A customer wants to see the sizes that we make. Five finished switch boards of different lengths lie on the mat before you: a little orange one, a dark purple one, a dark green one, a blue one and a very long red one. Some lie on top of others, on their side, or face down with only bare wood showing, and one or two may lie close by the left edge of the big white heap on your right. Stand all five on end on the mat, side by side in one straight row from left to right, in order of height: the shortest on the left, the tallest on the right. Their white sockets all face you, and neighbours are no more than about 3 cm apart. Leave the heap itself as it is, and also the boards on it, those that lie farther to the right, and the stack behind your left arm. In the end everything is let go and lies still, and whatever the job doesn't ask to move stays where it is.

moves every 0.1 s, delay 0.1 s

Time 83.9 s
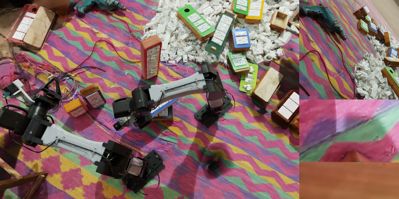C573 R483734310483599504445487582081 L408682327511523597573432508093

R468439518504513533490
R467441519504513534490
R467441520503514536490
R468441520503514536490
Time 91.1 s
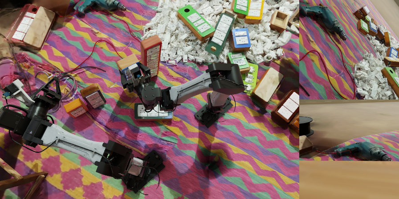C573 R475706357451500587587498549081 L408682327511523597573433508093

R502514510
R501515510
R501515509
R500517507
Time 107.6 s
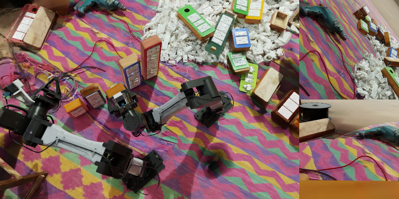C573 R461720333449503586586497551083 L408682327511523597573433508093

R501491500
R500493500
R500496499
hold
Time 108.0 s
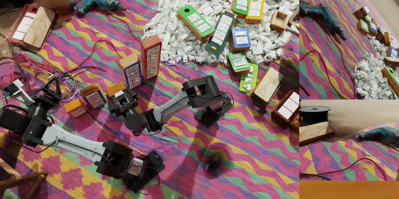C573 R462717333449502586586500551083 L408682327511523597573433508093

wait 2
R497501502
R496502504
R495503507
R493503507
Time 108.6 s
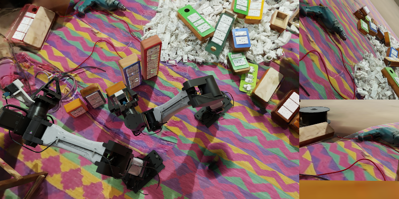C573 R462717335450502587587499550083 L408682327511523597573433508093

R491504507
R490505505
R489505505
R488506504
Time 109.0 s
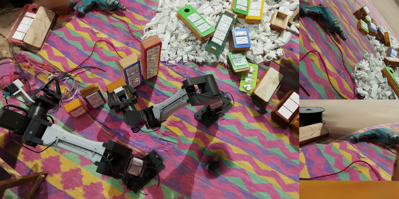C573 R461717338452502588588499548083 L408682327511523597573433508093

R488508504500497500490
R487508504500497500490
R486510504500497499490
R485512503500497499490
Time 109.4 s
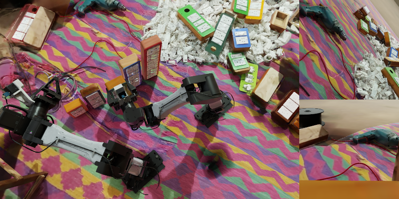C573 R461716341452502588588500548083 L408682327511523597573433508093

R484513503501496499490
R483513503501496499490
R483512503500496499490
R484511503500496499490
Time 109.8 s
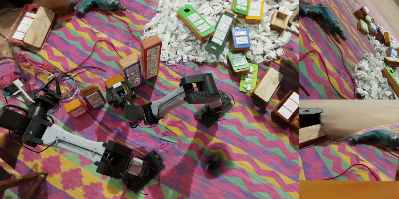C573 R460718343452502588588499548083 L408682327511523597573433508093

R485510501500496499490
R484511500500496499490
R483512501500496500490
R483513502500497500490
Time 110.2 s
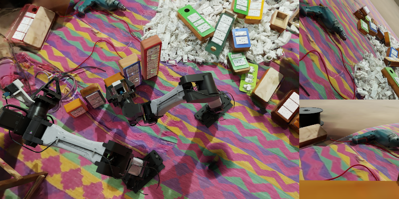C573 R459718345452502588588498548083 L408682327511523597573433508093

R483513503500497500490
R483512503500497500490
R483511503500496501490
R483511503500496501490
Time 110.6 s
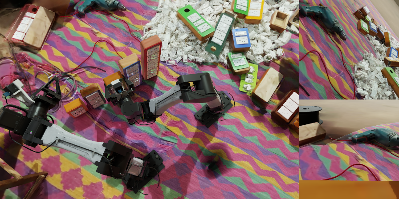C573 R457720348452502588588498548083 L408682327511523597573433508093

R483511503500496501490
R483511502500496500490
R484513500500496500490
R485515498499496501490
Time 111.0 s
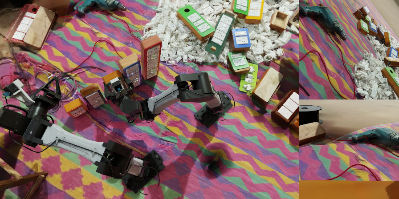C573 R456722350452502588588498548083 L408682327511523597573433508093

R486516496499497501490
R487515496499497501490
R488515496499497501490
R488515496499497502490
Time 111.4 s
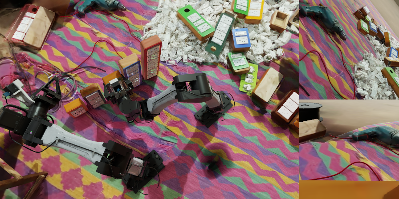C573 R456724350452503588588496548083 L408682327511523597573433508093

R488515496499497502490
R489514496499497502490
R489511497499497502490
R490509497499497502490
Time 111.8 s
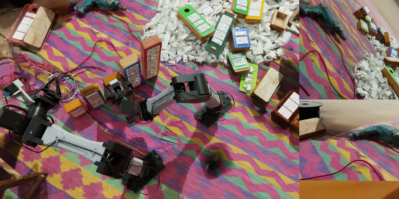C573 R456726349452502588588497548083 L408682327511523597573433508094

R490509497499497502490
R490510497499497502490
R490508497499497501490
R493507497
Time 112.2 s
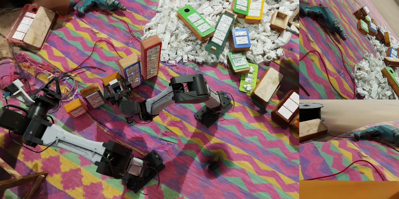C573 R454726349451502587587499549083 L408682327511523597573433508094

R495507498
R497507498
R497507498
R497507498
R498507498
R498506499
R499506499
R499506499500499499514
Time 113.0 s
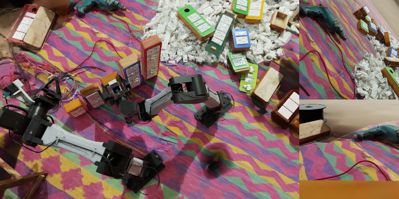C573 R453726349451502587587500549083 L408682327511523597573433508094

R499506499500499499507
R499506499500499498506
R503499501
R505494502
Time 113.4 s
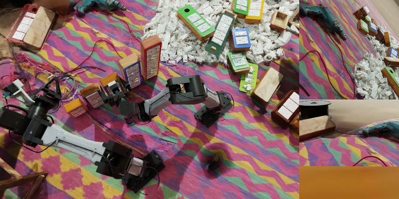C573 R452729348448503585585500552090 L408682327511523597573433508094

R504494501
R504494501
R505489502502502497500
R505483501502502495500
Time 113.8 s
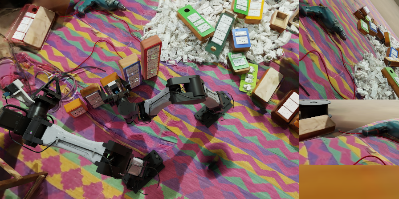C573 R452730348448503585585498552090 L408682327511523597573433508094

R504470501502501495500
R504456501502501496500
R502439498501500497500
R501430495501499498500
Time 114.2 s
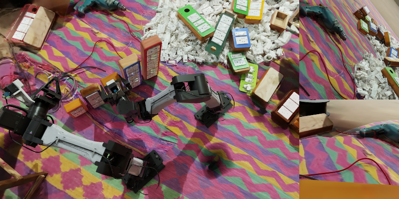C573 R453722348449505586585493552090 L408682327511523597573433508094

R504427488501494498500
R507431484501491497500
R515440479500484495500
R520444473499477495500
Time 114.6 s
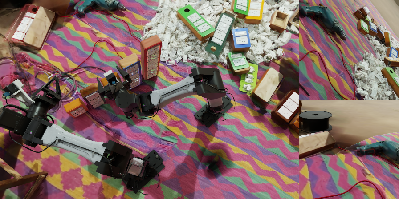C573 R455699347444505583583495556090 L408682327511523597573433508094

R529457474499474495500
R535471477498473496500
R524495482500479494500
R523506482500478493500
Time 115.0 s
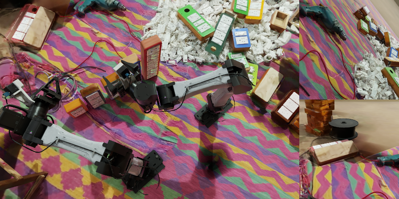C573 R466683342427506568568498573090 L408682327511523597573433508094

R526510481500476493500
R537510482500475494500
R543500485499475498500
R531499488499481499500
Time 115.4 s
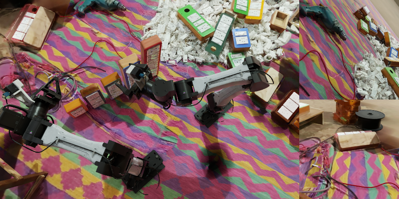C573 R478684336412510547547498588090 L408682327511523597573433508094

R529505491500482498500
R530512490501481497500
R528515492501484497500
R532510492501484500500
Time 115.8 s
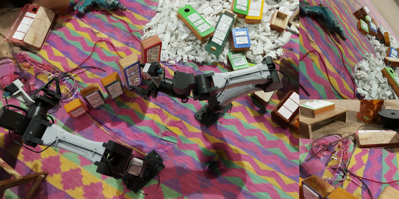C573 R487685336407512535535499594090 L408682327511523597573433508094

R529508491501484501500
R529513492501484500500
R525510492501486500500
R520509491502487500500
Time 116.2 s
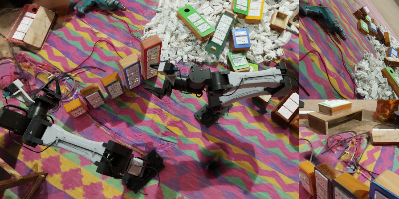C573 R497686335403510523523501597090 L408682327511523597573433508094

R515511491502489500500
R512511492502491500500
R510509493502492500500
R508506494502494501500
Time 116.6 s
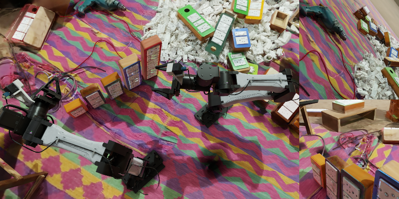C573 R502689334402511515515501599090 L408682327511523597573433508094

R508505496502495501500
R508504496502495501500
R508504498502495501500
R505503498502496501500
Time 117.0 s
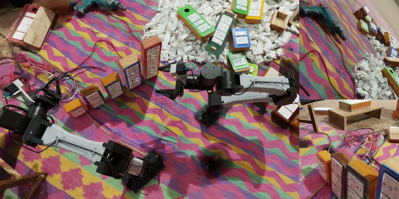C573 R506689333401510511511502599090 L408682327511523597573433508094

R502503497502497501500
R500503496502497501500
R500503498502498501500
R500502498502499501500
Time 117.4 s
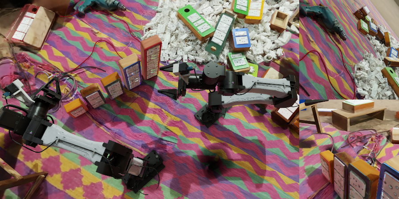C573 R506689333401510509509502600090 L408682327511523597573433508094

R500501499503499502500
R500499500502500502500
R499497500502500502500
R499494500501500503500
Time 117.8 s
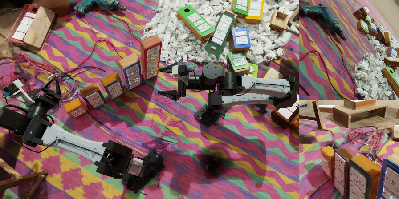C573 R506691332401511508508500600090 L408682327511523597573433508094

R499493500501500503500
R499494500
R500496500
hold
